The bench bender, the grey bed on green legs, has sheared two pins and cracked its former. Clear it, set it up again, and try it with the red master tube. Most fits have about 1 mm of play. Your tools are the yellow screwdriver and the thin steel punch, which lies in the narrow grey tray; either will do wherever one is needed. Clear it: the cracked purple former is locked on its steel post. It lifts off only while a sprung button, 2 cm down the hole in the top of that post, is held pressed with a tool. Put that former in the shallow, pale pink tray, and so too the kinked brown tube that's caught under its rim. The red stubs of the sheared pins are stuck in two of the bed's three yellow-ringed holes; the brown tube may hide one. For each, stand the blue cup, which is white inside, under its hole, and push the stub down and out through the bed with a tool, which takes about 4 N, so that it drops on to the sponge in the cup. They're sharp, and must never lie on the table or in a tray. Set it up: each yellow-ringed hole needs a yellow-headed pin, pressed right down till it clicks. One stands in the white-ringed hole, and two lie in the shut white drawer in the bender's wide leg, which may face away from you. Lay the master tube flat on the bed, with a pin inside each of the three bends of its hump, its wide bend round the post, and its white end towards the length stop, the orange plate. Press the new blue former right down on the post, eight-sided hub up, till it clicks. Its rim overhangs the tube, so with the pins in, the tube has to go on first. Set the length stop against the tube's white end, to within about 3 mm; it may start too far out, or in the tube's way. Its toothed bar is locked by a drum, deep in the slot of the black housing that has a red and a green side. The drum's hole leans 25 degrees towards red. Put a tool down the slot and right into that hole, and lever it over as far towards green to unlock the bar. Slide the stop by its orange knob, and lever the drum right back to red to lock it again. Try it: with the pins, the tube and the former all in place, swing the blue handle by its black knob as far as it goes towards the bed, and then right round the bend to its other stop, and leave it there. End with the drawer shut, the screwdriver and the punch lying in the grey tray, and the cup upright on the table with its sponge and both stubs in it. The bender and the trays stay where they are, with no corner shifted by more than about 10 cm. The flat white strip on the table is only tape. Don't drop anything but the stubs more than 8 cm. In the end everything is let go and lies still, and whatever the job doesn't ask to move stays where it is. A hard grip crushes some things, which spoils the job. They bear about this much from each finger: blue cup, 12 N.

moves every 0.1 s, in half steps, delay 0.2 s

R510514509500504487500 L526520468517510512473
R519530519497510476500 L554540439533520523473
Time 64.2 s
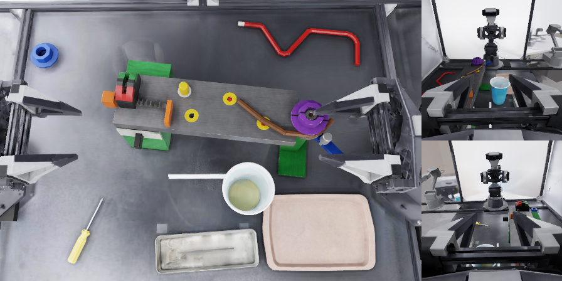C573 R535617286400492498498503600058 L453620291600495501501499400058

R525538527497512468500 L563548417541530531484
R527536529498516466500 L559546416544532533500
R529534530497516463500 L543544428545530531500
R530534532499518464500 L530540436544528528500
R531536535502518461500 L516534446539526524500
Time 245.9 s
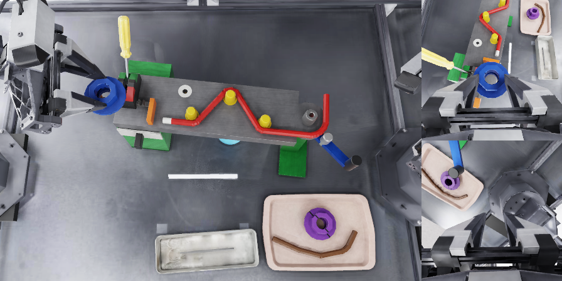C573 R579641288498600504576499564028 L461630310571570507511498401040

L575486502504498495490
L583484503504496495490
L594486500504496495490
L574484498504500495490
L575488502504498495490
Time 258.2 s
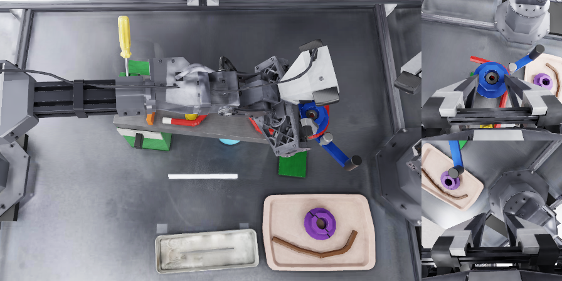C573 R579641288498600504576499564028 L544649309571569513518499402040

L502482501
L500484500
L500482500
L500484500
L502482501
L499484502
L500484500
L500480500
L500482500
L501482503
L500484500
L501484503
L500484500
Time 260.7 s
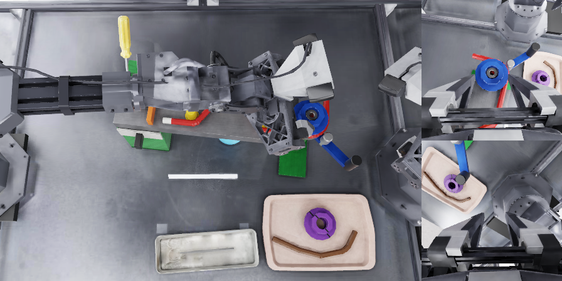C573 R574644287500600504577498564034 L539644309571569512517500402054

R430506502 L428504511500506508500
R418510502 L414502515500504508500
R437504501 L435506514498502506500
R466496502 L435504514498502508500
R485490502 L426506511497504510500
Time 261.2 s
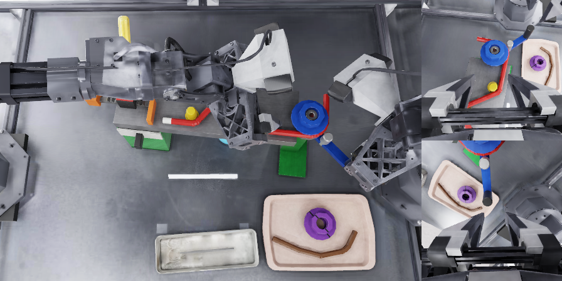C573 R560647287501600504577497564034 L525639309570570510514501401054

R491490501 L412504513499504510500
R493490502 L434506511498504508500
R493490502 L434508509497504510500
R493490502 L426512511498504512500
R497492501 L415506510499504510500
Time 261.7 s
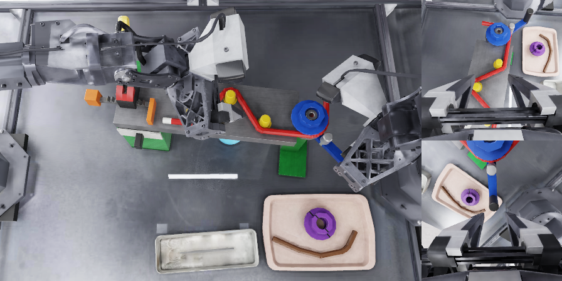C573 R557648287500600504577497564034 L511635311569572507510501400054

R497494501 L434510509497502510500
L435512507497504510500
L426516509496504511500
L415512511496504511500
L436516510496502511500
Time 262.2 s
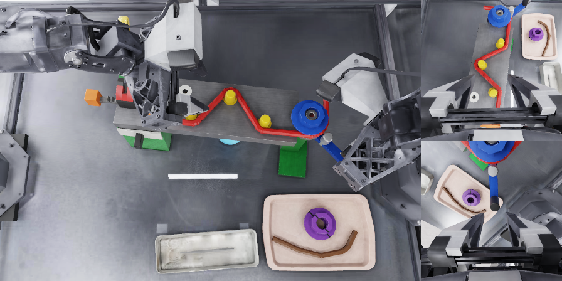C573 R557647287499600504577498564034 L497632312567574505506502400054

L438520506495504511500
L429524505496506513500
L415522510496504513500
L437522508495502511500
L437528508494504513500
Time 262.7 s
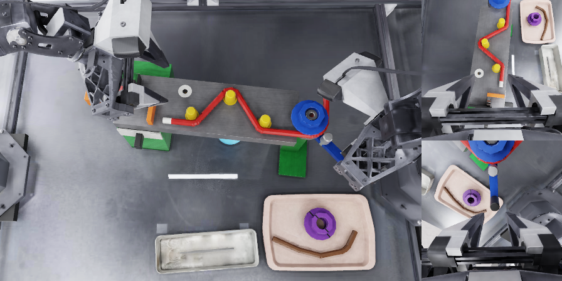C573 R557646287499600504577499564034 L481629314565576503501503400054

L429534505493506515500
L418534508495506515500
L439534506494502513500
L440542505493504515500
L434552503493506515500
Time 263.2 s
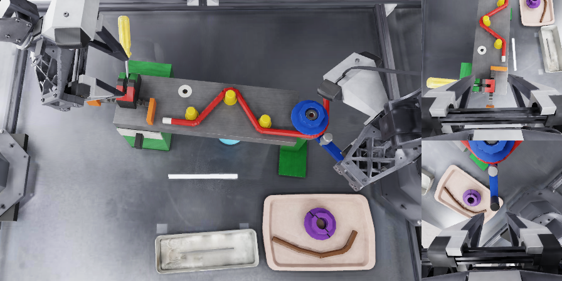C573 R557646287499600504577499564034 L466628316562578501498503400054

L427556507491506514500
L444550506491504514500
L457556504490504514500
L467558498490504512500
L468560501490502512500
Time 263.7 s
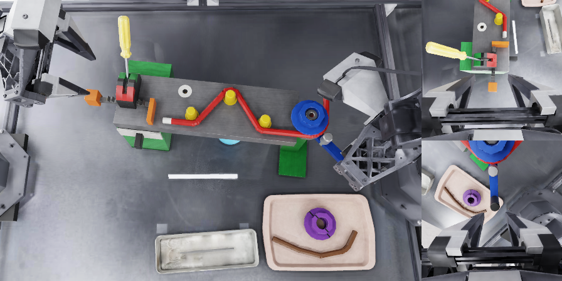C573 R557646287499600504577499564034 L452632318559581499493504400054

L475554501490502512500
L478550497490502512500
L482544497491502510500
L486542498491502510500
L486542498491502510500
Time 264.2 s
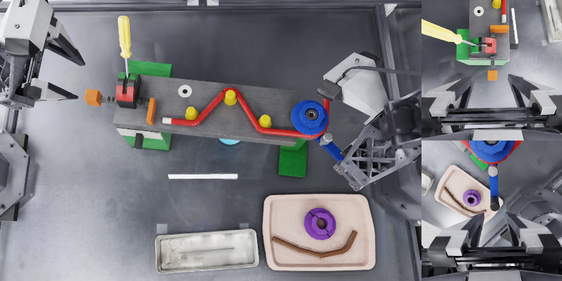C573 R557646287499600504577499564034 L446637318556583498491504401054

L486542498489502509500
L487542496489500509500
L490536497489500507500
L495534496489500507500
L497530495489500507500
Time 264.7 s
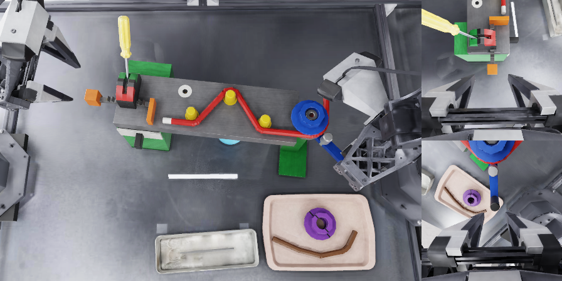C573 R557646287499600504577499564034 L444640318555583497489504401054

L499528496489500507500
L499528496489500507500
L499530496489500507500
L499526497491500508500
L500518500494500505500
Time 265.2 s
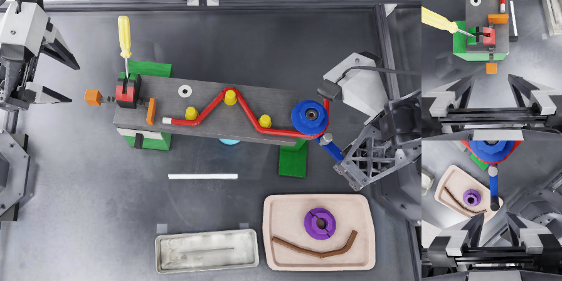C573 R557646287499600504577499564034 L443641318555583496489502401054

L500508500
hold
hold
hold
hold
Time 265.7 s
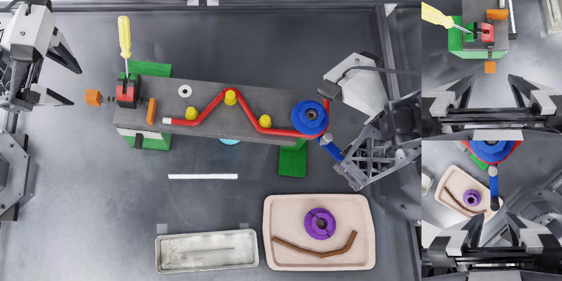C573 R557646287499600504577499564034 L443643318553585493489499401054

R499522502502500501500 L500502500499500502482
R498546499 L500500500500500500482
R500558500 L508514500502500501490
R501558498 L515526500
R503542499 L513524498
R504524499 L514526496
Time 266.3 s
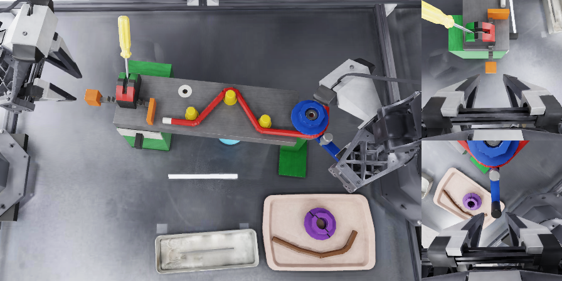C573 R556652288497600504577500564034 L444645318553585494490499401037

R504512499 L512526495
R504510499 L514528496
R504510499 L509518497
R504510499 L509514497
R504506499 L509514497
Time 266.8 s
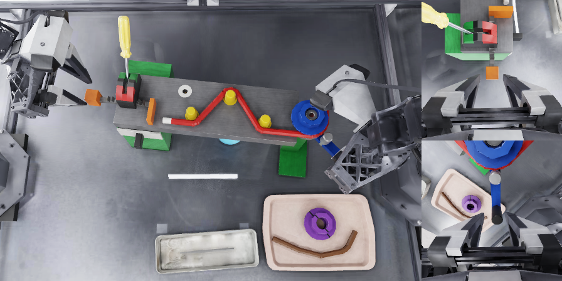C573 R556655288497600504577500564034 L446650318552585494490500401037

L510516495
L510516495
L510516495
L508512494
L504508493
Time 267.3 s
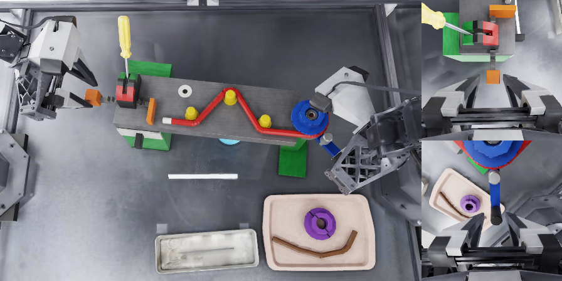C573 R556656288498600505577499564034 L448653319552585494490499400037

L502504494
L503502497
hold
L501500496
hold
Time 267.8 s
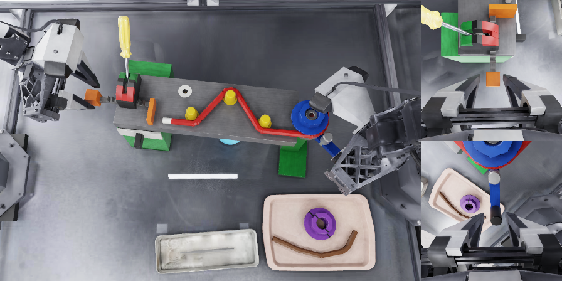C573 R556656288498600505577499564034 L448654318552585494490499401037

hold
L501500498503500499463
L501500498503500499463
L500498500503500499477
L500498500500500500480
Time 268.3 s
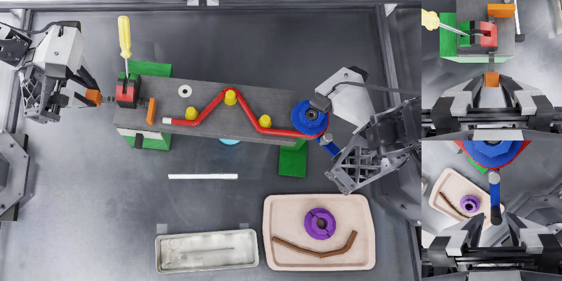C573 R556656287498600505577498564034 L448655318552585494489500401022

L500498500500500500480
L500496500501500498480
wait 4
L504498499
L511498499
L515498498
L521498498
L523498499
L524500497
L520498498
